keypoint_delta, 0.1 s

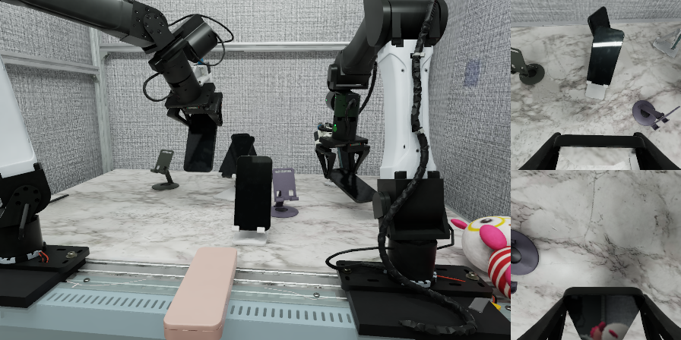R 214 178 779, -1 99 12, 93 -4 36, 73. L -122 52 755, 22 71 67, 96 -5 -27, 73. Camera 276, 0 22 98, 100 0 0

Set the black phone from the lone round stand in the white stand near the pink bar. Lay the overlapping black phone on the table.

R506516507518497455497505454 L499510497470508511489496496
